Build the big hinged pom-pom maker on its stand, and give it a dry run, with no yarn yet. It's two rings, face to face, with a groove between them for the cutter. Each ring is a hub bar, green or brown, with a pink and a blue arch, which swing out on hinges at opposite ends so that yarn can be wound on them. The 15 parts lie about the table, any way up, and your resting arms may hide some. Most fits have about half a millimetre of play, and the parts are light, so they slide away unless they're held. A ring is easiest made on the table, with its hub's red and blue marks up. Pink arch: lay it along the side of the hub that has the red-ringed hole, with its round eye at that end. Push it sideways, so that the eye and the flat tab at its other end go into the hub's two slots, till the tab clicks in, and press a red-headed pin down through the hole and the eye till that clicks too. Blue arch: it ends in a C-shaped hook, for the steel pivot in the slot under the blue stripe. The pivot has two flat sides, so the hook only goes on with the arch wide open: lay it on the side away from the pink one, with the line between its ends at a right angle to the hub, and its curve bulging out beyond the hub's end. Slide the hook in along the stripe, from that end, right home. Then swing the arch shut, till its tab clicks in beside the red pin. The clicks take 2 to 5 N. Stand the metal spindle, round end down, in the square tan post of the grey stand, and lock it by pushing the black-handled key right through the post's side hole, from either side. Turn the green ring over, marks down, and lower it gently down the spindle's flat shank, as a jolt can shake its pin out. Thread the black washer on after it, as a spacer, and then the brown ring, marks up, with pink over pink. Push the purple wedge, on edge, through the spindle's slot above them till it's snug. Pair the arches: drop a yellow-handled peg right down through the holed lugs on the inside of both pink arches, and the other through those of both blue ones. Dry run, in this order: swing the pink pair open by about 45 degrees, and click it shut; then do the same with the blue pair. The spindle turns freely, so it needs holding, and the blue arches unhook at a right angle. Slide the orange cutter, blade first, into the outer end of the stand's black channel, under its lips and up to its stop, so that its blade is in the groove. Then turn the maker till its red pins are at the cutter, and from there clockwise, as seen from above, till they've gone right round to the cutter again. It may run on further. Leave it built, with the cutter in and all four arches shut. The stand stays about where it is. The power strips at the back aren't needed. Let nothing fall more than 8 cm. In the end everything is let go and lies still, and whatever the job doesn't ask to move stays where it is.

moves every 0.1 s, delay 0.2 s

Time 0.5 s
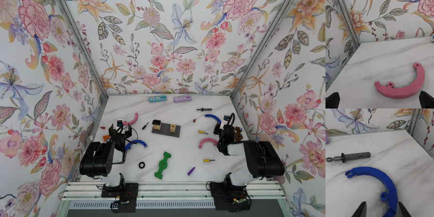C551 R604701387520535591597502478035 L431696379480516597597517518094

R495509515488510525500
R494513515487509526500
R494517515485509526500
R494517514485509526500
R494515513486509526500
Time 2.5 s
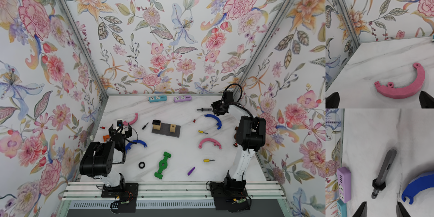C551 R597704421481578560531563428034 L431696379480516597597517518094

R492513504488506519500
R492514502490505514500
R494512502492504511500
R496511501494503508500
R497511502495502505500
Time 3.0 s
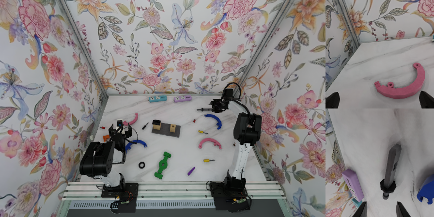C551 R595707426466578553508558419034 L431696379480516597597517518094

R498511502496501504500
R497512503497501503500
R498509501497501502500
R498507501
R499504501
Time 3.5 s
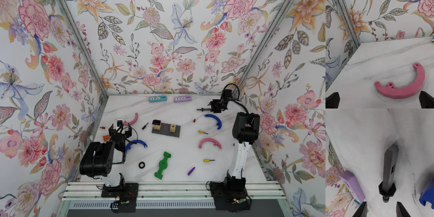C551 R594710427464578551503556417034 L431696379480516597597517518094

R499503501
R500504501
R499503501
R499503501
R499504501
R500504501
R500504501
R499503501
R499504501
R499503501
R500503501
R500502501
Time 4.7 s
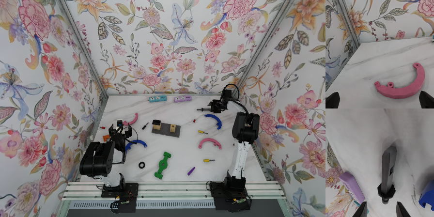C551 R594710427464578551503555417034 L431696379480516597597517518094

R500503500
R499503500
R499503499
R498508502499500501493
R497514504499500501493
R496518506
R495519506
R494516506
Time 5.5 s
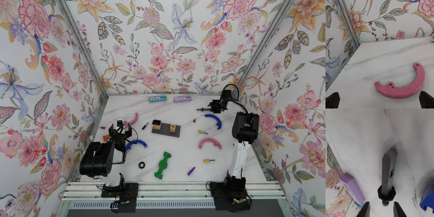C551 R594712428464578551502555417027 L431696379480516597597517518094

R494510507
R494509507
R495509506
R495509506
R496508505
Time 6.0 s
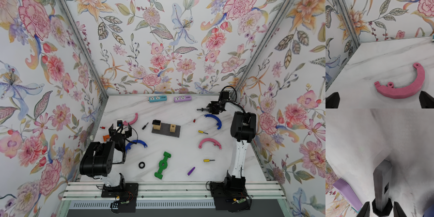C551 R593717429463578550502555416027 L431696379480516597597517518094

R496507505
R497505504
R497503504
R497502503
R497502503
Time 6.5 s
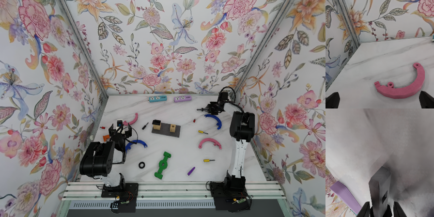C551 R592719430463578550502555416027 L431696379480516597597517518094

R497502502
R498502502
R498503502
R498502502
R498502502
R498502502
R498503502
R498503502
R498503501
R498503500
R498502500
R498502500
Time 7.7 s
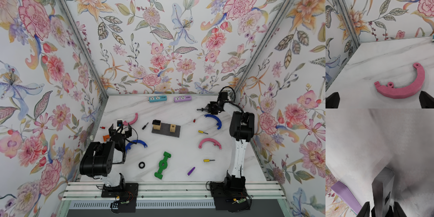C551 R592719431463578551502555417027 L431696379480516597597517518094

R499502500
R499502500
R499502500
R499502500
R499502500
R499502500
R499502500
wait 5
R501500501500500500492
R500501501500500500492
hold
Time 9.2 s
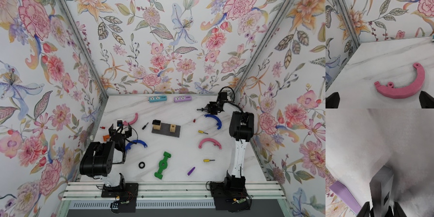C551 R591720431463578550502555416025 L431696379480516597597517518094

R500502500
hold
hold
R500501500500500500480
R500500500500500500480
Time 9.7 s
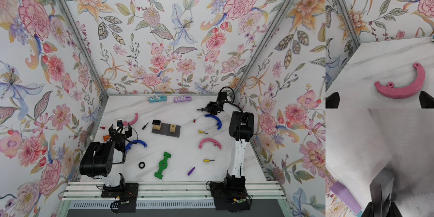C551 R591720431463578550502555416020 L431696379480516597597517518094

R500500500500500500483
R500500500500500500483
R500500500500500500483
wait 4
R500495500
R500490500
R500479500
R500470499
R499464492499501500490
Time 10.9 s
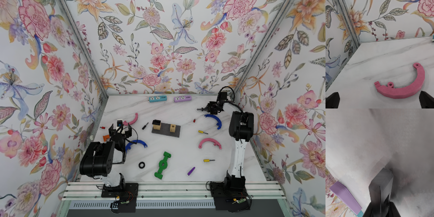C551 R591720431463578550502555416017 L431696379480516597597517518094

R497461484498502500490
R495461470496504500490
R493458461496505500490
R493466453495506500490
R494476451494506500490
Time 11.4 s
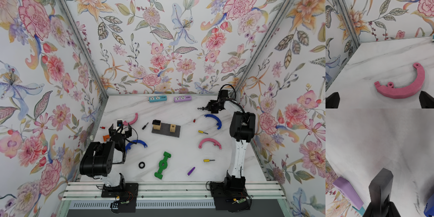C551 R591713427464580547500551414017 L431696379480516597597517518094

R497486462495505500490
R497491461494506500490
R496492459494507500490
R496490463496506500490
R495490465497506500490
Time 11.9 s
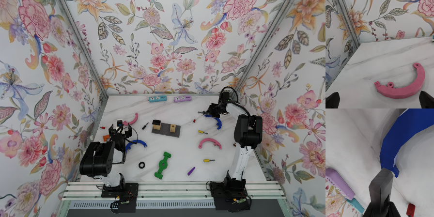C551 R588709414466584542495544410017 L431696379480516597597517518094

R495492466498506500490
R496495470498505500490
R495497472498505500490
R496497478499504500490
R495499477499504500490
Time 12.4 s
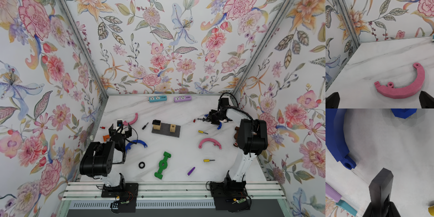C551 R586712398468588536489534407017 L431696379480516597597517518094

R497496483500503500490
R498496488501503499490
R500497492502502499490
R500499492502502499490
R500499492
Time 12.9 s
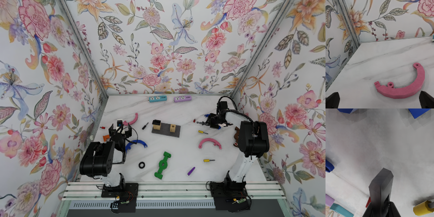C551 R584715392469589533486530406017 L431696379480516597597517518094

R500497493
R500497495
R501498496
R501498496
R501497496
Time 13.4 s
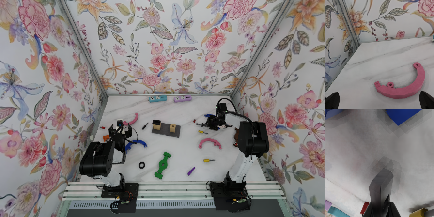C551 R584718391470589533485530406017 L431696379480516597597517518094

R501496496
R501495495
R501496494
R500496494
R500496494
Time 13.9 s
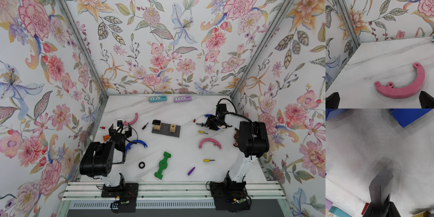C551 R584719391470589535485532406017 L431696379480516597597517518094

R501496494
R501496494
R501496493
R501496494
R501496493
R501496494
R501496494
R501496494
R501496493
R501496493
R501495495
R501493497
R501493497
R501493497
R501493497
R501493497
R501493497
R500493497
R500495498
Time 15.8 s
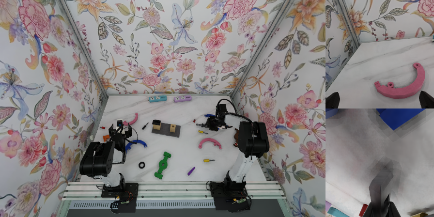C551 R584719390470589534485531406017 L431696379480516597597517518094

R500498498
R500501498
R500501498
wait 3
R500502499
R500504499
R500507499
R501509500
R501509502
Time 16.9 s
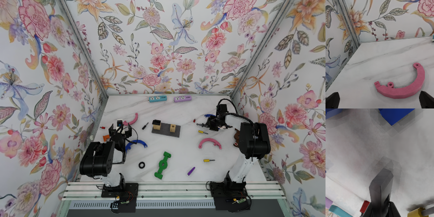C551 R584718390470589535484532407017 L431696379480516597597517518094

R501509502
R501508502
R501509501
R501508501
R501508501
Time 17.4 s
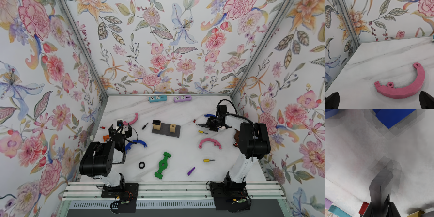C551 R584719390470588536484533407017 L431696379480516597597517518094

R501508500
R501508500
R501508500
R501508500
R501508500
R501508500
R500508499
R500506499
R500503500
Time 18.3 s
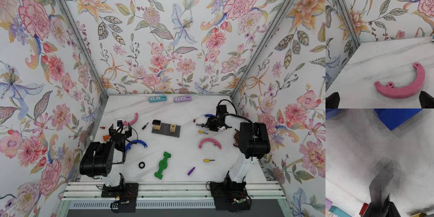C551 R584719390470588536484533407017 L431696379480516597597517518094

hold
hold
R500501500500500500514
R500501500500500500511
R500501499500500500510
R500502499
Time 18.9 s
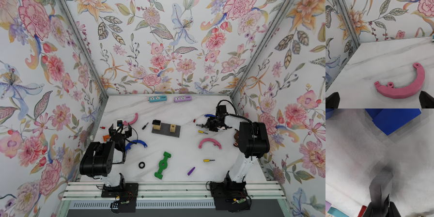C551 R584720390470588536484533407023 L431696379480516597597517518094

R500502498
R500502498
R500502497496500500500
R500503497493500501500
R500503496488499501500
R499501497486499502500
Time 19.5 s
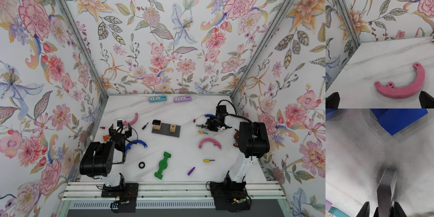C551 R584721390470589536484532407028 L431696379480516597597517518094

R498501495484498502500
R498501490482498503500
R498501489483498503500
R498501488484498503500
R499500487488498503500
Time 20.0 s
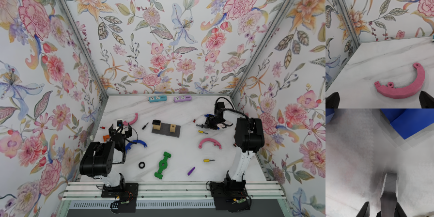C551 R584722392470593523484519403028 L431696379480516597597517518094

R499499488491498502500
R499499488494498502500
R499499492496498502500
R499499494497498502500
R499498495497498502500
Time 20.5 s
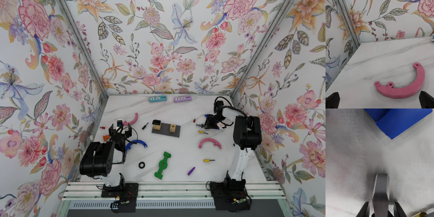C551 R583722391469594514485510402028 L431696379480516597597517518094

R500499495497499502500
R500498495497499502500
R500498495497499502500
R499498496497499502500
R499498496497499501500
R499498496498499501500
R499498496498499501500
R499498496498499501500
R499498496498499501500
R499498496498499501500
R499498496498499501500
R499498497
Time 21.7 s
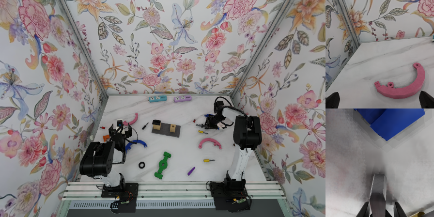C551 R584722390468594513485509402028 L431696379480516597597517518094

hold
R500498501
R500499502
hold
hold
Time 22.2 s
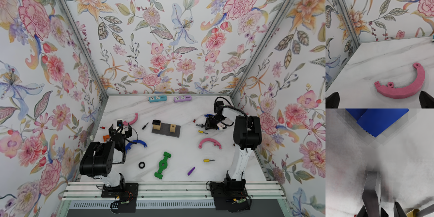C551 R583722389468594511486507401028 L431696379480516597597517518094

hold
R501501501500500500472
R501501501500500500472
R501501501500500500489
R501501500500500500491
R501501500500500500491
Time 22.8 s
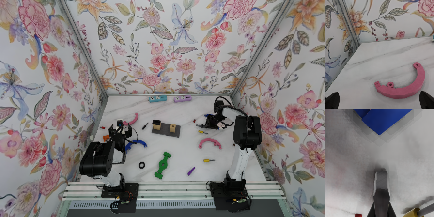C551 R583721389467594511486507401010 L431696379480516597597517518094

R501501500500500500491
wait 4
R500494500 L508500497499501499500
R500487500 L516500493498503499500
R499477500501499500491 L527501487497505498500
R498470500503498499491 L535503481496507496500
R497468499504498499491 L533508481494505496500
R493468499507494498491 L532510480493505496500
R489468500512491497491 L532512480492504496500
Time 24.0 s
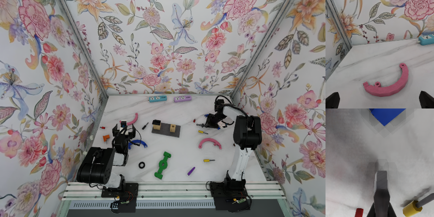C551 R583718389467594510487506401010 L441693376488516598598515510094

R489470502514490496491 L530513479492504496500
R485475501516488495491 L530513479491503496500
R485480501517487494491 L530515478491503497500
R487484501516487494491 L529515479491503497500
R487483503518487494491 L528515479491503497500
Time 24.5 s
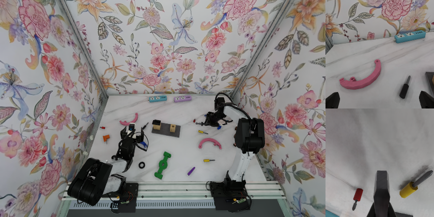C551 R580711388467593516497515401010 L457693370500520598599511498094

R487481506520487494491 L528513479491502497500
R487481506519487494491 L527510481492502498500
R486480507520487494491 L529507483493502497500
R486480508521487494491 L530503485494502497500
R487481506520487494491 L530501486495502496500
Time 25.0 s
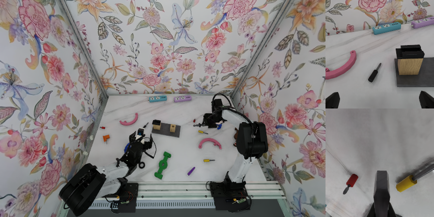C551 R575709387468592523513529405010 L472696361512529595599507486094

R487479508521487494491 L531500485495502496500
R486478509522486494491 L531502485495502496500
R487479509521487495491 L529503486495502497500
R484477508523486494491 L523503489496501498500
R482475509525484494491 L519502491496500498500
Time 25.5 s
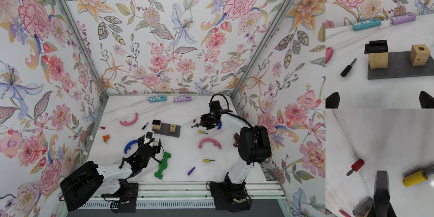C551 R570707386468589533530542415010 L487696354523533592597501476094

R479473508527482493491 L511500495497499499500
R479471510529481493491 L505500499
R479471511530481493491 L499500501499497500500
R479470510530481494491 L498500501500497501500
R478469511530481494491 L499499501
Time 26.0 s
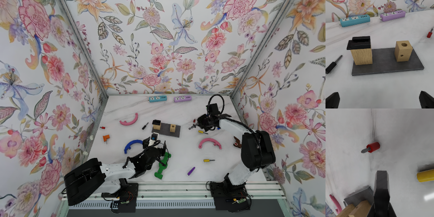C551 R563704385466584542548554431010 L494697351527536589596498472094

R477467511531481494491
R476466511531481494491
R476466510531481495491
R476465509532481495491
R476465508532481495491
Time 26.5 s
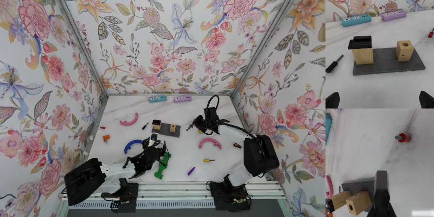C551 R555701385459574553567564462010 L494697351525536590596499473094

R474463507532480496491
R473461508532480496491
R473460507532479497491
R472460505532479497491
R472460503532478498491
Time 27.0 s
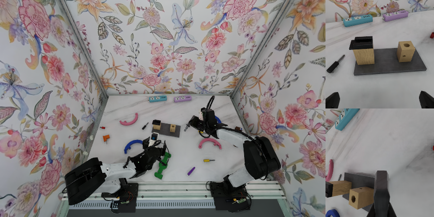C551 R549698385453565559577564491010 L494697351524536590597499475094

R471460501532478498491
R471461501532478498491
R470461500531478497491
R470463499531478497491
R470466498530478497491
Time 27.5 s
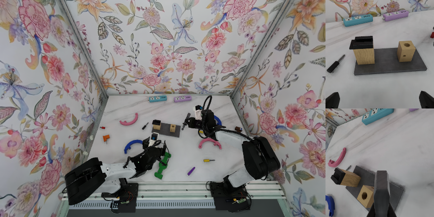C551 R541692385440552561578555530010 L493697351524536590597499475094

R471468498530478497491
R471470498529477497491
R470469498529477497491
R469465498530477498491
R468461498531477498491
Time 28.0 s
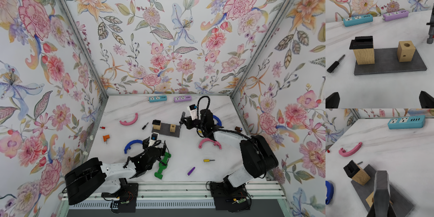C551 R533689384429543556570538560010 L493697351524536590597499475094

R469460498531477499491
R471464498530478499491
R472468497529479499491
R477477496524483500491
R482483496519487501491
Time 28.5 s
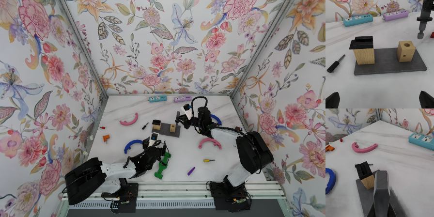C551 R525684384419535546554517583010 L493697351524536590597499475094

R486486497515491502491
R488487498513493503491
R490484499511495504491
R491485498510496505491
R491487498509496505491
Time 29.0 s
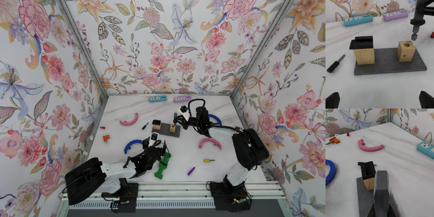C551 R522686384415533541545506589010 L493697351524536590597499475094

R492491497508497504491
R493492496507497504491
R493491496507497504491
R493489496506497504491
R494489496506497504491
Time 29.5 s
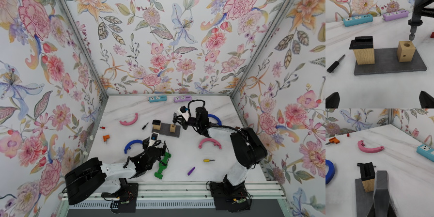C551 R521686384414531541544503590010 L493697351524536590597499475094

R494488495506497503491
R494488495506497503491
R494488495506497503491
R494488495505498504491
R494488495505498504491
